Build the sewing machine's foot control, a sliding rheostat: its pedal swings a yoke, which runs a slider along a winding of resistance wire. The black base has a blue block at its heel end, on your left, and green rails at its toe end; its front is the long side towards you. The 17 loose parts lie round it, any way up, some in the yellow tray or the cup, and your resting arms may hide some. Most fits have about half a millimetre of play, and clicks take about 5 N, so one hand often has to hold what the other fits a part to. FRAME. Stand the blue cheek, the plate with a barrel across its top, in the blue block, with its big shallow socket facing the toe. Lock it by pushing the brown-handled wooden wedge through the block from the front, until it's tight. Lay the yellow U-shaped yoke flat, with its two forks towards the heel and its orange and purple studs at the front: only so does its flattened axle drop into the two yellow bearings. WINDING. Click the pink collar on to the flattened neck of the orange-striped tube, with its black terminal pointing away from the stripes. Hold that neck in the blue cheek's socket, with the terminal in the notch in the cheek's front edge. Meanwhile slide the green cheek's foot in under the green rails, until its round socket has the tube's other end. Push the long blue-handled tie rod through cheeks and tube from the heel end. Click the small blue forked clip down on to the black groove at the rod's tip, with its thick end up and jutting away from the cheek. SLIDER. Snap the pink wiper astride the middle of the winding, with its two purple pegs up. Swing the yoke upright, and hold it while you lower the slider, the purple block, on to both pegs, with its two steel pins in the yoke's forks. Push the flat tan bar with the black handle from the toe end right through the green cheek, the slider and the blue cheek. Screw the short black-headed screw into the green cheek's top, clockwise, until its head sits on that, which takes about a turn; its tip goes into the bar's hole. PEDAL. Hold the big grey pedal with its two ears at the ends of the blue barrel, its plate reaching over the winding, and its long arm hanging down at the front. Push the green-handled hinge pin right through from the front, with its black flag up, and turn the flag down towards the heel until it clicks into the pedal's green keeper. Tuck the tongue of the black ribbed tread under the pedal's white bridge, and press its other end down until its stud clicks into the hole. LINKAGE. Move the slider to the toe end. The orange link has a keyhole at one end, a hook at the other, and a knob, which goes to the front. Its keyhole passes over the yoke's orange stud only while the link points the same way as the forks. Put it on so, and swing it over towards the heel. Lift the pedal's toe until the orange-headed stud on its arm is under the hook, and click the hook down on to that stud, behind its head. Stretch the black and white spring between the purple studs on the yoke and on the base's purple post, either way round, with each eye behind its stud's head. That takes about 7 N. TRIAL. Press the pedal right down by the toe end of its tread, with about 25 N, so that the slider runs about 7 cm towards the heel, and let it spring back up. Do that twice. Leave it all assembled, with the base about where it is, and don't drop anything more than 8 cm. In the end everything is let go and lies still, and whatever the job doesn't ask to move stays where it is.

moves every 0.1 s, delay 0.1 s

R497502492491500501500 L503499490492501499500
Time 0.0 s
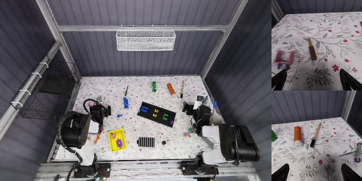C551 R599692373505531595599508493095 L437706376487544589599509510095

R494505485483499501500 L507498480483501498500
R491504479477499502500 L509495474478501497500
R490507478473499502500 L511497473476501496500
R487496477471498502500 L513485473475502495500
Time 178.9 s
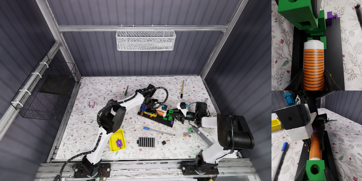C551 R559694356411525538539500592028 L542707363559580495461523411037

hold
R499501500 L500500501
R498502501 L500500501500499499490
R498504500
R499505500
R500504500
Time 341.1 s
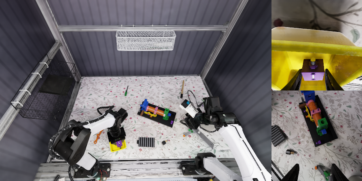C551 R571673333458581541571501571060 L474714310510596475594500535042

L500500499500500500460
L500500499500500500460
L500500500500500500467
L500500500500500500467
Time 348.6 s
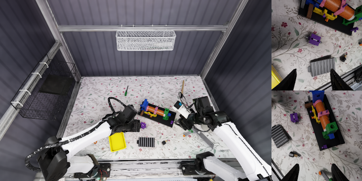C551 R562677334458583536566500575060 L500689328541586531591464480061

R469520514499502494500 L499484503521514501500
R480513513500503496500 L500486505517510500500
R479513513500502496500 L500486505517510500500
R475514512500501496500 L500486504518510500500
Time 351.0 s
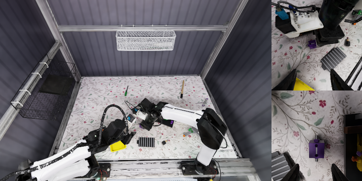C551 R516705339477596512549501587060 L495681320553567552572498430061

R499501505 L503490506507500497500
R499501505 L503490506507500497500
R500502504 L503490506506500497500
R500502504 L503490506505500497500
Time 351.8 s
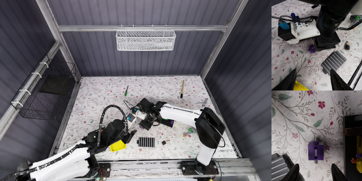C551 R516705340478597512550500587060 L496678321555562556571500429061

hold
L500502499
L500502499
L500502499
L500502499
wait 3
R495507503501500501500
R492514505501500502500
R489518507502500503500
R489517507503500504500
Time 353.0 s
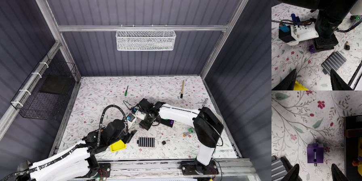C551 R515708340478597512550500587060 L496678321556562556571500429061

R492511505503500503500
R496511501
R498511499500500500500
R500514497
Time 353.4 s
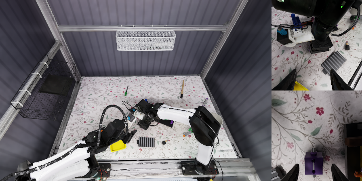C551 R512710343475596515550500587060 L496678321556562556571500429061

R501515495
R501514495499499499500
R502514495
R501512496
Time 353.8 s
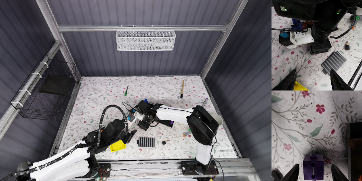C551 R513713342476596514550500587060 L496678321556562556571500429061

R501509496
R501506496
R501505496
R501505496
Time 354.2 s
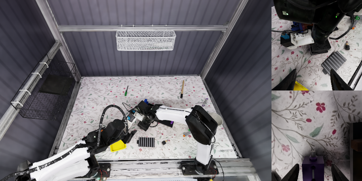C551 R513715342477596514550500587060 L496678321556562556571500429061

R501505496
R501504496
R500502498
hold
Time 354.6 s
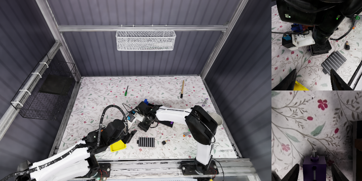C551 R513716341477596513550500587060 L496678321555562556571500429061

hold
hold
hold
hold
R501500500499500499460
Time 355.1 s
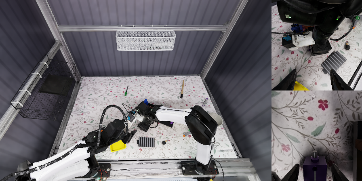C551 R513716341477596513550500587060 L496678321555562556571500429061

R501500500499500499460
R500500500499500499460
R500500500499500499467
R501500500500500499467
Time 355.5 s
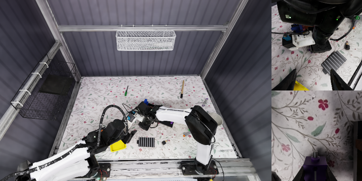C551 R513716341477596513550500587034 L496678321555562556571500429061

R500500500500500499467
R506486498498503497490
R511472496496505496490
R510470497497506497490
R510464505498513499490
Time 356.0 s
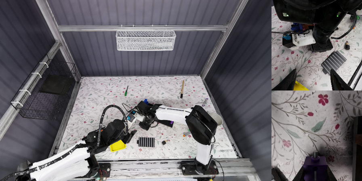C551 R514714340481598510551501586034 L496678321555562556571500429061

R512460511500521500490
R513457517501526501490
R515458520503530502490
R517462519502531502490
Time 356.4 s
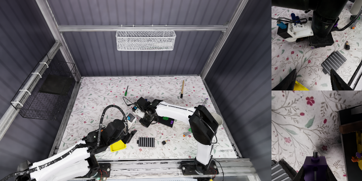C551 R517706342486598510564501577034 L496678321555562556571500429061

R518465517502531501490
R517466517503530502490
R517466517503530502490
R518468518504530502490
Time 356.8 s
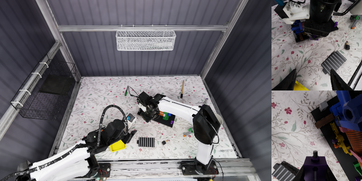C551 R521700347491599513582500557034 L496678321555562556571500429061

R517468518504531502490
R517471518504531502490
R518474518504531501490
R518479517504530501490 L509499512508499499460
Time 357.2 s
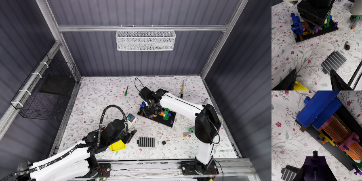C551 R525693352495598517595499532034 L496678321555562556571500429061

R518484517504529500490 L519499524516499498460
R515490513503523500490 L520495525517499496478
R514493512503521500490 L524496531520498497500
R513494512503520500490 L527493534523498496500
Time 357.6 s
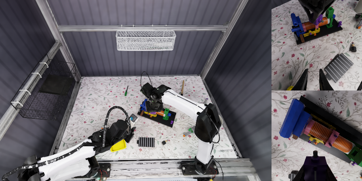C551 R529689356499598520600499508034 L499684326553560560571506430022

R512492514504520500490 L531493538526498496500
R513492516504521500490 L530498539526497498500
R514492516505522500490 L530497538526497498500
R514492516505521500490 L529494536525497497500
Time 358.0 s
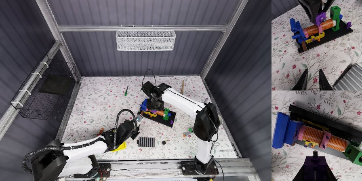C551 R532689359503598521599499488034 L506693336550552570571522433021

R514493516505521500490 L527495535524497498500
R512493517506521501490 L526497534523496498500
R511494517506520501490 L524496531521496499500
R510498514505515500490 L523493527518496498500
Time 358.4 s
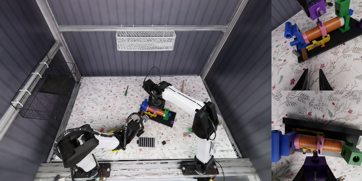C551 R535688362506597522596500473034 L511702344545546576570534438021

R508501511504511500490 L523486523515497496500
R507502508504507499490 L520485519513498496500
R506503507504506499490 L516490515510498498500
R506504506503505499490 L514493512508499499500
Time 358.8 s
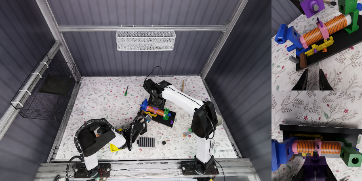C551 R536689364508597522593500465034 L515705349543540581571541442021

R506505505502504499490 L513493511507499499500
R506505505502504499490 L512493509506499499500
R507505505502503499490 L511494509506499499500
R507505505502503499490 L510495508505499499500
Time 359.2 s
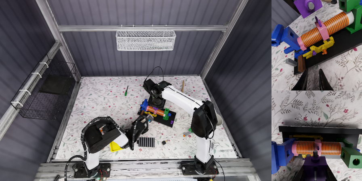C551 R536690364509597522593500463034 L517707351542539582570544443021

R507505505502503499490 L510496508505499499500
R506504505503503499490 L510494507505499499500
R505503504502503499490 L509491507505499498500
R505502504502503499490 L508489506505499497500
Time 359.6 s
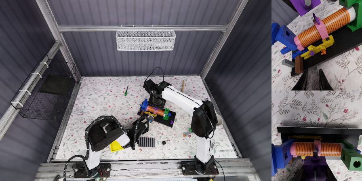C551 R537691364509597522593500462034 L518710352541539582569545444021

R505501504503503499490 L507488505505499497500
R505500504503503499490 L507489505505499498500
R505500504502502499490 L507490504504499498500
R503498503 L506491503503500498500
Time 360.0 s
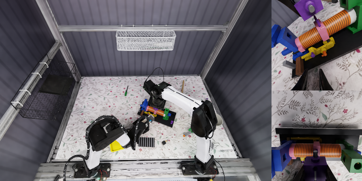C551 R537692364510597523592499461034 L519708353541537583570546445021

R502498502 L504494502
R500498501 L501498501
hold
hold
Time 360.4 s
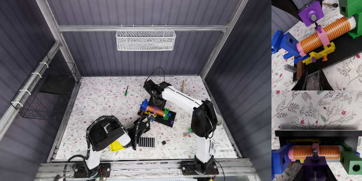C551 R538692365511597524592499460034 L520707353542535584571546446021

hold
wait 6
L503502505
L505504509
L505504509
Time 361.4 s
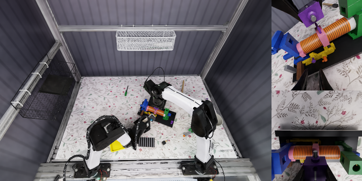C551 R538692365511597524592499460034 L521707354542535584571546446021

L504504508
L502504507
L504504508
L503504507
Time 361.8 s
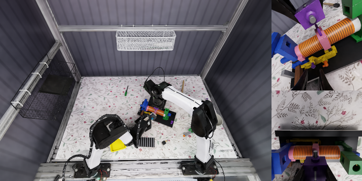C551 R538692365511597524592499460034 L522708356541535584571546447021

L504503507500501500500
L504503507
L503502506
L501501503
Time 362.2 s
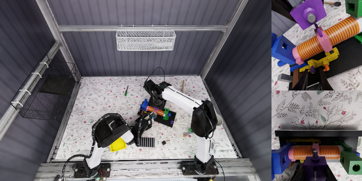C551 R538692365511597524592499460034 L523709359540535585571546447021

hold
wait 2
L501499501500500500495
L501500501500500500495
L500500501500500500494
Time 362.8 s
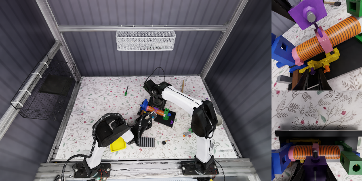C551 R538692365511597524592499460034 L523709359541535584571546447018

L500500500500500500494
L500501500500500500494
L500500500500500500495
L500501499500500500495
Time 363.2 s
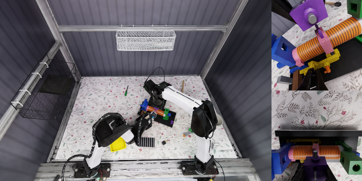C551 R538692365511597524592499460034 L523709360541535585571546447010

L500501499500500500495
L500501499500500500495
L502499498503503508507
L503497497506506515500
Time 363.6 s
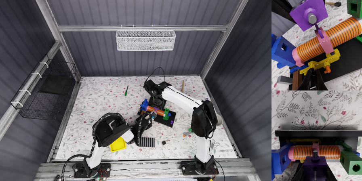C551 R538692365511597524592499460034 L523709360541534585571547447010

L505494496509508522500
L506492496510509526500
L508489495511510529500
L510488494512511530500
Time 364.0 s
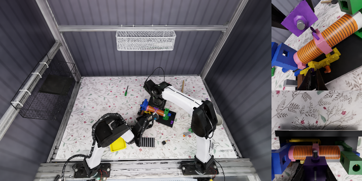C551 R538692365511597524592499460034 L524707360540534585560561448010

L513488493512512529500
L516485492513512528500
L519484490512513526500
L522484490512513525500
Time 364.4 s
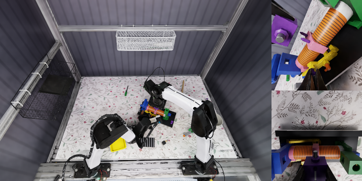C551 R538692365511597524592499460034 L525706359536535586536580452010

L524485489511514524500
L526487488511515523500
L528489487510515521500
L529490487508515518500
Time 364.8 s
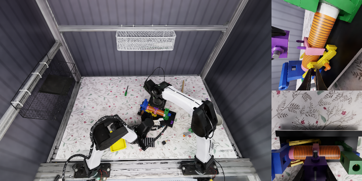C551 R538692365511597524592499460034 L526704358532534588511591461009

L529492487506515515500
L529494487504515511500
L530496486503514509500
L531497486502514507500
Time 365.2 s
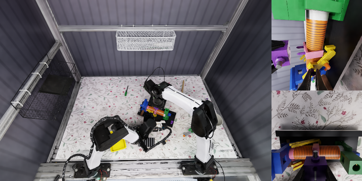C551 R538692365511597524592499460034 L528703358531533589492594468009

L531498486501514505500
L530499487500513501500
L528499487498512499500
L527500488498512497500
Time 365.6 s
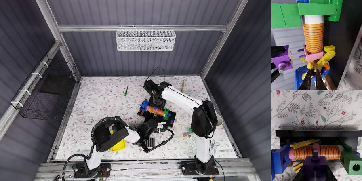C551 R538692365511597524592500460034 L530702357530533590483594471009

L527500488497511496500
L527500488497511496500
L527500488497511496500
L526500488497511496500
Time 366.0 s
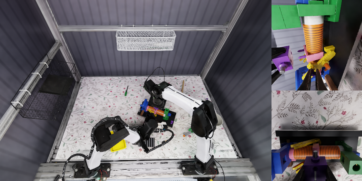C551 R538692365511597524592500460034 L530702357530532590482594472009

L526500488496511495500
L526500488496511495500
L526500488496511495500
L526500488496511495500
L526500488496511495500
L526500488496511495500
L500500500500500500500
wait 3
L501500499497499492500
L501500500494498484500
L501500500490497476500
L502500499488498471500
L503500498487499468500
L505499498486500466500
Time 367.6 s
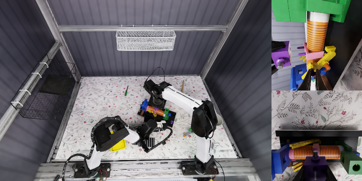C551 R538692365511597524592500460034 L528703357530533590498594467009

L506499497486500468500
L507498496486501470500
L510496494490504480500
L513494492494507488500
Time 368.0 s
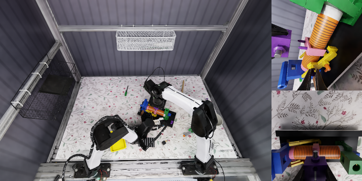C551 R538692365511597524592500460034 L526704358532534588521588458010

L516492491499509497500
L517491491501511503500
L519491491503512507500
L521490490504513509500
